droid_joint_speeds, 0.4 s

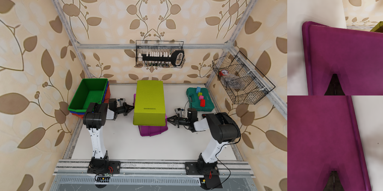R joints 6 103 29 37 -60 57, 312 -121 65, 29 91 -28, -10 -26 -96, 0. L joints -2 119 50 40 58 -63, 427 146 57, 43 -86 -27, 11 -24 96, 0. Camera -146 47 888, 65 2 -76, 1 -100 -1

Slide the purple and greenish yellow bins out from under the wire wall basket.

[-0.18, -0.07, 0.01, -0.29, -0.14, -0.24, 1.00, 0.08, 0.00, 0.04, -0.11, 0.08, 0.10, 1.00]
